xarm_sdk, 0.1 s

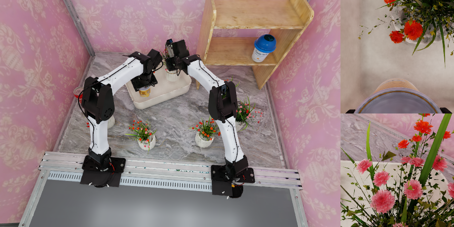R 551 28 160, 66 37 -65, 52 -85 4, 19. L 392 159 132, 26 19 -95, 53 -85 -2, 73. Camera -193 -15 902, 49 2 -87, 7 -100 1
right.set_servo_cartesian([551.1, 28.0, 159.8, 176.8, -49.4, 33.6])
right.set_gripper_position(179)
left.set_servo_cartesian([391.7, 158.5, 132.1, -178.6, -19.0, 31.3])
left.set_gripper_position(668)

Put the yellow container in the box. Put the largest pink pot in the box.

right.set_servo_cartesian([562.1, 28.7, 166.4, 177.5, -55.5, 33.1])
right.set_gripper_position(0)
left.set_servo_cartesian([401.6, 167.3, 103.2, -178.5, -23.6, 34.3])
left.set_gripper_position(294)
